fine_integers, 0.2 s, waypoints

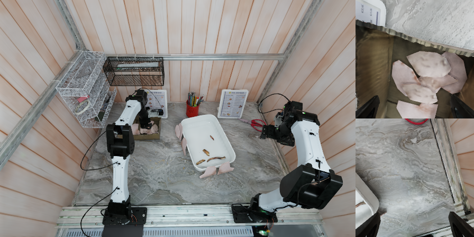R 294 -415 199, 24 -9 -97, -36 -93 0, 94. L 510 241 77, 20 -11 -97, -97 -18 -18, 93. Camera -110 52 879, 63 0 -78, -1 -100 -1
29386,-41522,19888,30221,-5557,3871,9392,50954,24139,7703,-23568,19845,-3508,9313

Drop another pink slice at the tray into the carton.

29391,-41519,19896,30207,-5574,3868,9440,50873,24146,7888,-23587,19776,-3547,9440
